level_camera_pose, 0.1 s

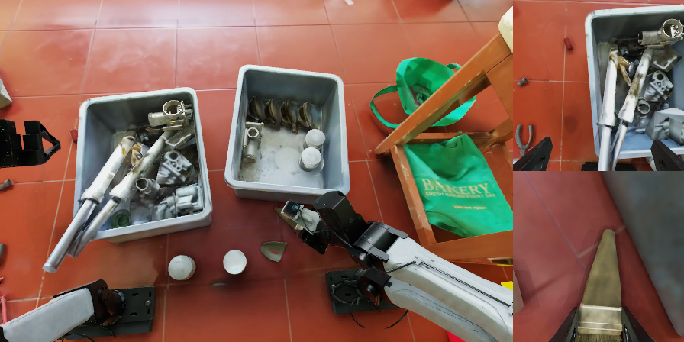R 155 697 130, -40 87 29, 49 -6 87, 42. L -375 409 203, -3 90 43, 99 -2 11, 95. Camera 719, 4 92 38, 100 -5 0
R539674283460587529549494587042 L406602301497590543599498511095

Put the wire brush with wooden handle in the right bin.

R539674282461588527549495587000
